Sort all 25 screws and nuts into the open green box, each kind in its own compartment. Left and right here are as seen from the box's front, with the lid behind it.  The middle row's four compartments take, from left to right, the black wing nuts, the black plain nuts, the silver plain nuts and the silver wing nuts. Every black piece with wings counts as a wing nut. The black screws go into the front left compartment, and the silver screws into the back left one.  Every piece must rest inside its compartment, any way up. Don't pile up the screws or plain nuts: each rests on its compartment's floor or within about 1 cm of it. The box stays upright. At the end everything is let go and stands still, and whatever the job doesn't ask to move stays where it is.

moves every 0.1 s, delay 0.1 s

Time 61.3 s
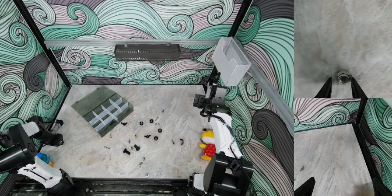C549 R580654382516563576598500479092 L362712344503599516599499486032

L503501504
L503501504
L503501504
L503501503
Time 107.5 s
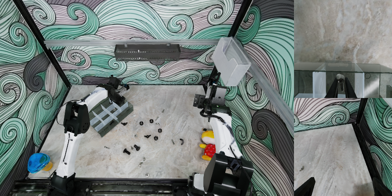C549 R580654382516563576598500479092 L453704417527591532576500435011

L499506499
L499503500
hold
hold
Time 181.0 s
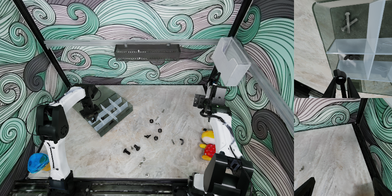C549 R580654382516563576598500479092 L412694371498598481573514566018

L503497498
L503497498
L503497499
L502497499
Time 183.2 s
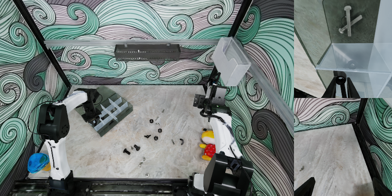C549 R580654382516563576598500479092 L413703370499598479573514566018

L501506504
L501505504
L502505503
L501505503
L501505503
L501505503
L501505503
L501505503
L501505503
L501505503
L501504502
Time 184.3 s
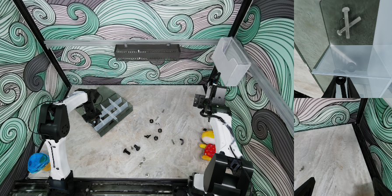C549 R580654382516563576598500479092 L413704370500598480573514566018

L501503502
hold
hold
hold
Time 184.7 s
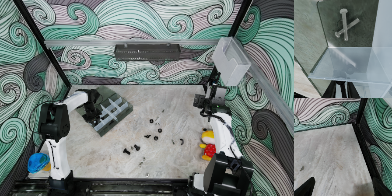C549 R580654382516563576598500479092 L413705371500598480573513567018

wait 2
L501500500500500500514
L500500500500500500508
L500500500500500500506
L500500500
hold
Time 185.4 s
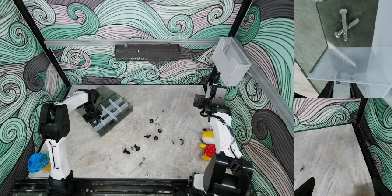C549 R580654382516563576598500479092 L413705371500598480573513567026

hold
hold
L500486500
L501473500502500500500
L502450498505500500500
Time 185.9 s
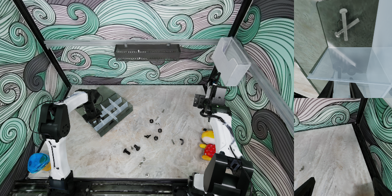C549 R580654382516563576598500479092 L413705371500598480573514566026

L504431497507500500500
L516438488510500502500
L526453479511500503500
L533475468510500505500
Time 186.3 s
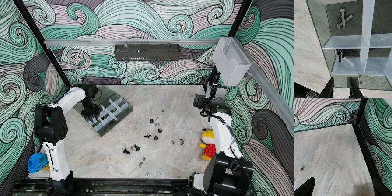C549 R580654382516563576598500479092 L417689369500599488574508566026

L523489476506499505500
L521494483509498505510
L522495487512497506510
L526495481514497506507
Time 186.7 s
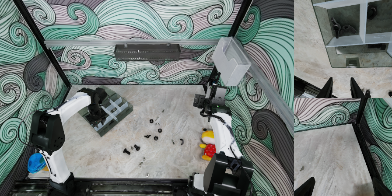C549 R580654382516563576598500479092 L426690359495599489575511565035

L523491488513498505500
L523491490514497504500
L523492489514496505500
L526495482514497506500
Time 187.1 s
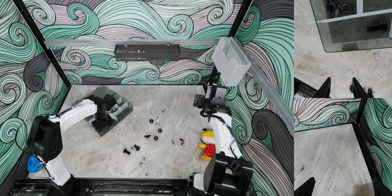C549 R580654382516563576598500479092 L435691352490599496576510564035

L523493486513498504500
L523492488514497503500
L523492487514496503500
L527493484515496504500
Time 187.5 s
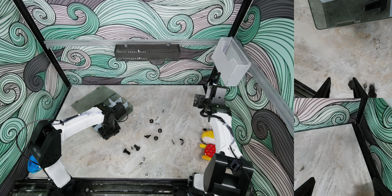C549 R580654382516563576598500479092 L445692344485599503577509563035

L523493486513497503500
L522493487513496503500
L522494486513496504500
L526496483514497505500
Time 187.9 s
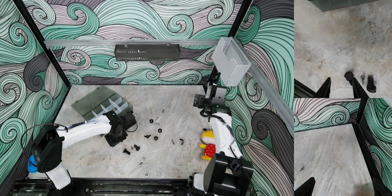C549 R580654382516563576598500479092 L454692337482598512577506563035

L522497486511497504500
L523497487511497504500
L525495488512496504500
L527494486513497505500
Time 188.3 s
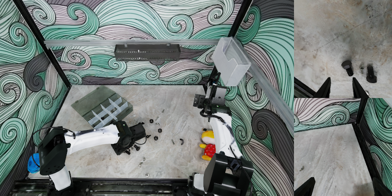C549 R580654382516563576598500479092 L464694329478595521577504563035

L523495485511498504500
L510501494509497504500
L501506503508496503500
L497509508507497503500
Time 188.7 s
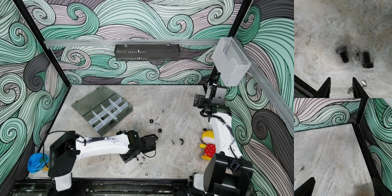C549 R580654382516563576598500479092 L471696323475593526578503563035

L498509508506498502500
L498509507505499502500
L498507507505500501500
L499507506505500501500
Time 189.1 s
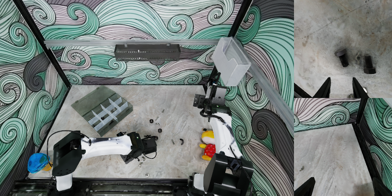C549 R580654382516563576598500479092 L471700324474592528577502564035

L498506506505500501500
L499506506505500502500
L499505506504500502500
L498502505504500502500
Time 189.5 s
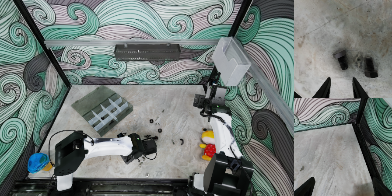C549 R580654382516563576598500479092 L471703324473592529577502564035

L498499504504500501500
L498497504504500501500
L497497504503500501500
L497497504503501501500
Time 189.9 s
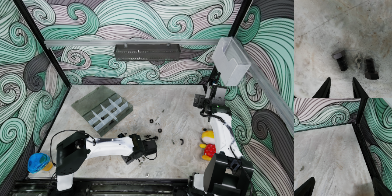C549 R580654382516563576598500479092 L471704325473592529576502564035

L497497504503501501500
L497497504503501502500
L497496504503501501500
L497496504503501501500
L497496504503501501500
L497495504503501502500
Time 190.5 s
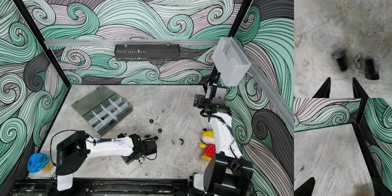C549 R580654382516563576598500479092 L471704325474592529576501565035

L497495504503501502500
L497495503503500501500
L498496503
L498496503
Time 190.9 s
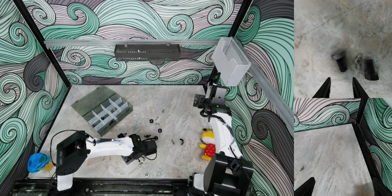C549 R580654382516563576598500479092 L471704325473592530576501564035

L498496502
L498496502
L498496502
L498496502
L498496502
L498496502
L498496501
L498497500
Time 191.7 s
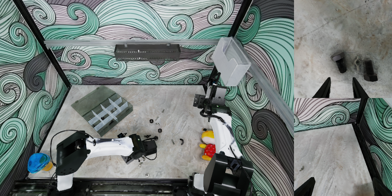C549 R580654382516563576598500479092 L471704326473591531576500565035

L498497500
L499497500
L496504502
L494510504
L494514505
L497514506
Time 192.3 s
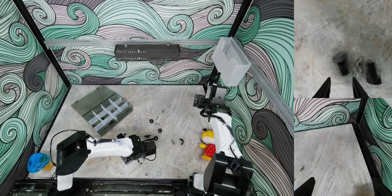C549 R580654382516563576598500479092 L470705325472591532576501565035

L499512507
L498512508
L498511508
L498512507
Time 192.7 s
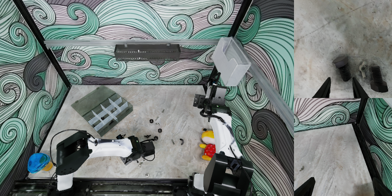C549 R580654382516563576598500479092 L469708326473591532576500565035

L498512507
L497511506
L498508505
L499505504
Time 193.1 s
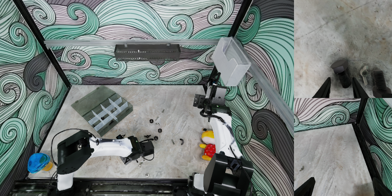C549 R580654382516563576598500479092 L468711327473591532576499565035

L500504504
L499504503
L498503503
L498503503
L498503503
L498503503
L498503503
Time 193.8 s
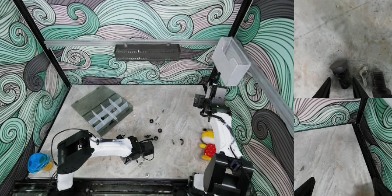C549 R580654382516563576598500479092 L468711327474591532576499565035

L498503503
L499503502
hold
hold
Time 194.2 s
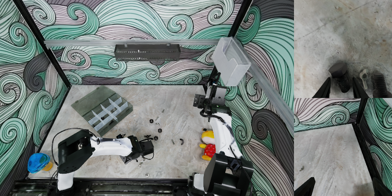C549 R580654382516563576598500479092 L468712328473591532577500564035

hold
L500500500500501500465
L500500500500500500465
L500500500500500500485
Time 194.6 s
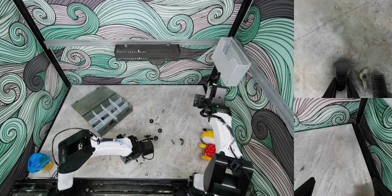C549 R580654382516563576598500479092 L468712328473591532577500564016

L500500499500500500486
L500500499500500500486
L500500499500500500486
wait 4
L500487500
L499474500
L494463506499506499490
L491452514498513496490
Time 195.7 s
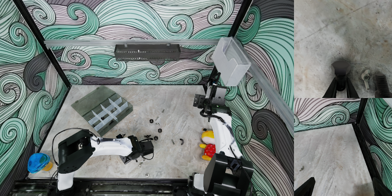C549 R580654382516563576598500479092 L467711328472590532577502563016

L486453522498519494490
L480463524497524494490
L479476522495527496490
L484482522494530495490
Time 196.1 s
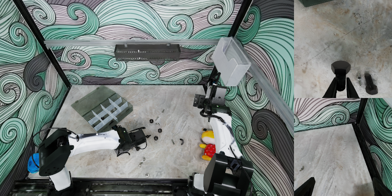C549 R580654382516563576598500479092 L461699335480592534586499552016

L490481524494531493490
L492479524494532491490
L493478524495532491490
L494478524495533490490
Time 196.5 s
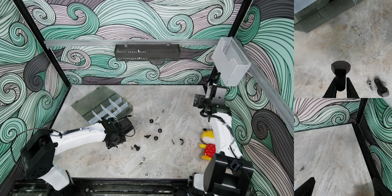C549 R580654382516563576598500479092 L452695342489595530595502530016

L494478523495533491490
L494477524495534491490
L495475525496534491490
L496471527497534490490
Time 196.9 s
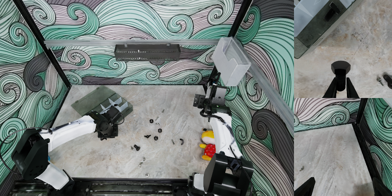C549 R580654382516563576598500479092 L444693349499597522600500505016

L495474527496534491490
L493479525495534492490
L492486523494534493490
L491489521494534494490
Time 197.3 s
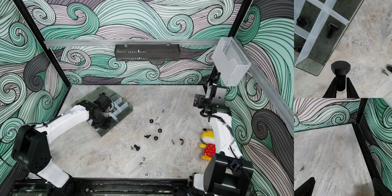C549 R580654382516563576598500479092 L437687360509599514597495476016

L491489521495533494490
L492489521495531494490
L497489515497525494490
L501496509498519494490
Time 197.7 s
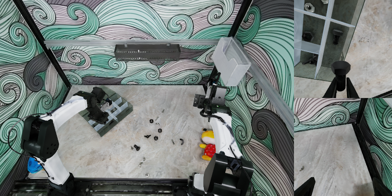C549 R580654382516563576598500479092 L432687366511599504589492454016

L504500505499514494490
L506502506500510493490
L506502509501507493490
L506500510502506493490
